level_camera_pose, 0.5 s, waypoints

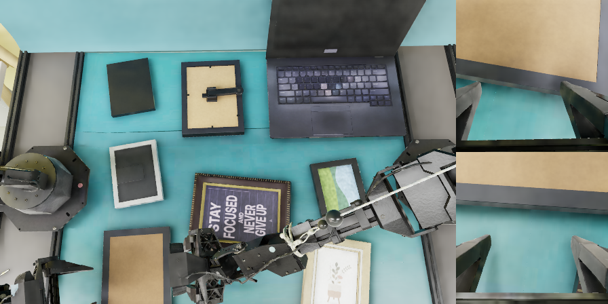R -100 805 -29, -64 76 -11, -15 1 99, 65. L -301 782 -65, 78 60 17, 24 -4 -97, 65. Camera 830, 0 96 29, 100 0 0
R475701243436576489485501599065 L425695234578560517524496403065

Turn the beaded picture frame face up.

R472698241433573489485501599065 L423697233577560519525499403065
